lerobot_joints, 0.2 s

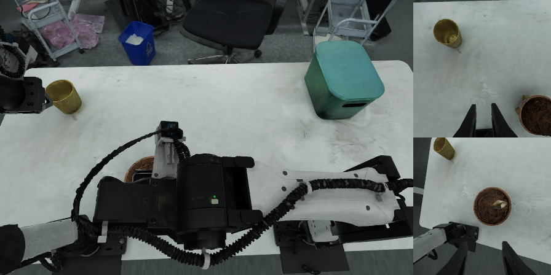R joints 91 103 118 -81 29 84, 78 80 291, 48 36 -80, 10 -93 -36, 44. L joints 11 77 97 -84 6 11, 274 343 295, 45 -3 -89, -3 -100 2, 19. Camera -59 -8 728, 46 -3 -89, -4 -100 1
{"right_j1.pos": 90.7, "right_j2.pos": 102.8, "right_j3.pos": 117.8, "right_j4.pos": -81.0, "right_j5.pos": 28.9, "right_j6.pos": 84.1, "right_grip.pos": 47, "left_j1.pos": 11.0, "left_j2.pos": 76.6, "left_j3.pos": 96.6, "left_j4.pos": -83.7, "left_j5.pos": 6.4, "left_j6.pos": 10.8, "left_grip.pos": 21}

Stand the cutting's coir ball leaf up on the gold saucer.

{"right_j1.pos": 90.5, "right_j2.pos": 103.9, "right_j3.pos": 118.8, "right_j4.pos": -84.0, "right_j5.pos": 29.5, "right_j6.pos": 84.3, "right_grip.pos": 48, "left_j1.pos": 11.0, "left_j2.pos": 76.6, "left_j3.pos": 96.6, "left_j4.pos": -83.7, "left_j5.pos": 6.4, "left_j6.pos": 10.8, "left_grip.pos": 22}
